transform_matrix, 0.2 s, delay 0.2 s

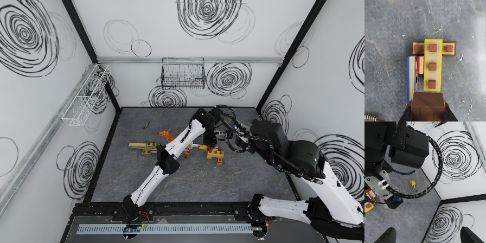R 228 -185 412, 87 7 -48, 44 -53 72, 67. L 315 -111 158, 2 -33 -94, -99 13 -7, 30. Camera -126 65 886, 64 -1 -77, 0 -100 1
right matrix: 0.199 0.442 0.875 0.228 0.845 -0.530 0.075 -0.185 0.496 0.724 -0.479 0.412; gripper: 0.067
left matrix: -0.143 -0.989 0.021 0.315 -0.934 0.128 -0.333 -0.111 0.327 -0.068 -0.943 0.158; gripper: 0.030

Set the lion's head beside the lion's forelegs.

right matrix: 0.200 0.439 0.876 0.227 0.844 -0.532 0.074 -0.186 0.498 0.724 -0.477 0.412; gripper: 0.069
left matrix: -0.141 -0.990 0.014 0.318 -0.943 0.130 -0.307 -0.111 0.302 -0.057 -0.952 0.150; gripper: 0.016
